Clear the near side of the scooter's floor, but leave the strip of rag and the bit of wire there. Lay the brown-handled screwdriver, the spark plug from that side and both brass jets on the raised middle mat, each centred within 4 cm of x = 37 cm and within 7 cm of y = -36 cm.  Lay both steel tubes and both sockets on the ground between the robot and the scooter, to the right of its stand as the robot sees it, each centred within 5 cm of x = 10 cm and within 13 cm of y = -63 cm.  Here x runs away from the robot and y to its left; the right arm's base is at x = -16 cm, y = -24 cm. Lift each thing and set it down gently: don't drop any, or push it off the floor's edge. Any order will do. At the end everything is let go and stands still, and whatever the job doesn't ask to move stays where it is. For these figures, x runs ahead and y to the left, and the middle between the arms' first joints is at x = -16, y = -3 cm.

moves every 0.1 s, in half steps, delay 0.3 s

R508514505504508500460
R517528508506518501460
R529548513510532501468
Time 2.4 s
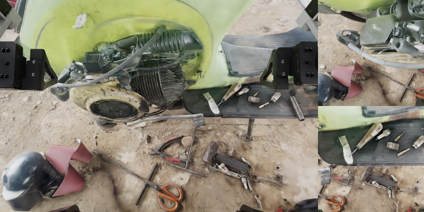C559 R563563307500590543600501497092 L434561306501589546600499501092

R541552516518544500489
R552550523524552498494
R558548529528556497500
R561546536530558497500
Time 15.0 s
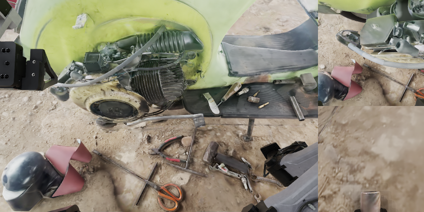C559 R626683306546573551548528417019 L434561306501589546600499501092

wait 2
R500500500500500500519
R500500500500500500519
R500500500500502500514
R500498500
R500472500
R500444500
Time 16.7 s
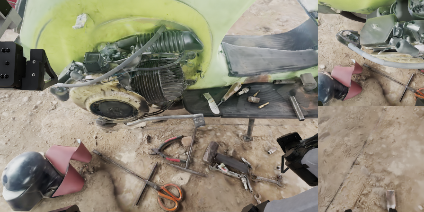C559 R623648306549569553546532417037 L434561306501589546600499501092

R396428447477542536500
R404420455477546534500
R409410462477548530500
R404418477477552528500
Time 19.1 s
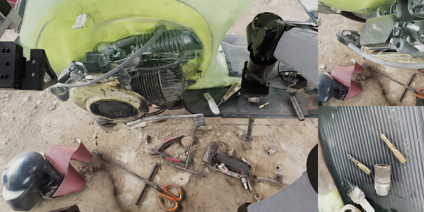C559 R573607333534592519476528407037 L434561306501589546600499501092

R505492466485506493500
R505492466485504493500
R505494466485504493500
R503496466485504491500
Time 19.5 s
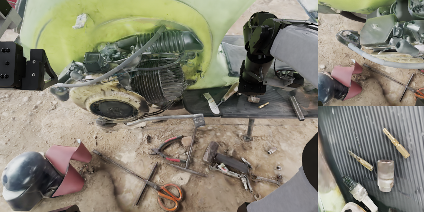C559 R572608334534592518475527407037 L434561306501589546600499501092

R503496468487504493500
R502498474489502493500
R504498480492502495500
R503498488
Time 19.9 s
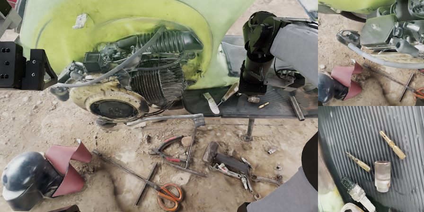C559 R573607333535592516474526407037 L434561306501589546600499501092

R501498494
hold
hold
hold
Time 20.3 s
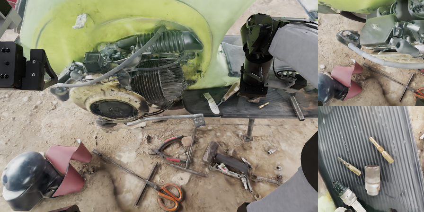C559 R573607330538592511474522406037 L434561306501589546600499501092

hold
R506514503
R510528503
R512534501
R514542501
R518540504
R520536504
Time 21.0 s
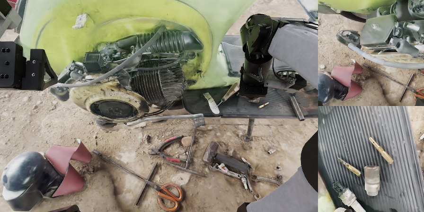C559 R573608330538592511474522406037 L434561306501589546600499501092

R520536504
R516538503
R516538503
R516540501
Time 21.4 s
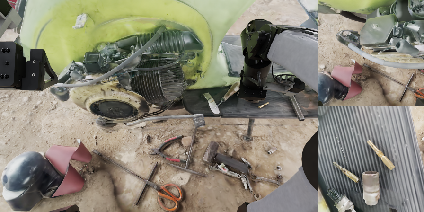C559 R575611330538592512474523406037 L434561306501589546600499501092

R514536499
R510532499
R508528501
R506526499
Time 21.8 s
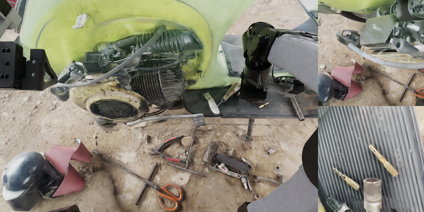C559 R576613331538591512474524407037 L434561306501589546600499501092

R506526497496496504500
R506526497496498504500
R504522498
R498514500
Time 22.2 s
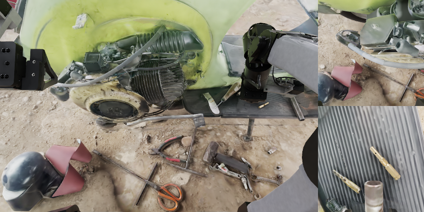C559 R577613331539591513474524407037 L434561306501589546600499501092

R496506502
R496502502
R496502502
R496502500
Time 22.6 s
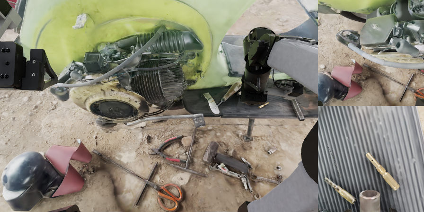C559 R578616330539592511474522406037 L434561306501589546600499501092

R494502499
R494502499
R496502500500500502471
R496502500500500502471
R498500500500500502485
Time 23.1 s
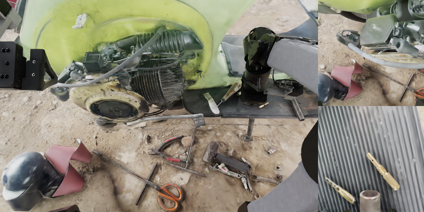C559 R578616330539592511475522406037 L434561306501589546600499501092

R498500500500500500489
R498500500500500500489
R498500500500500500489
hold
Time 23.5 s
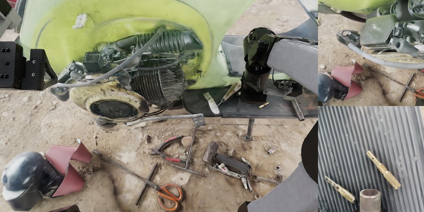C559 R578617331538592511475522406019 L434561306501589546600499501092

hold
R498472500
R498444500
R512410483502492500490
R529380466504486498490
R549400442505478494490
R561424429507472493490
R561460423505466492490
R539484449503470494490
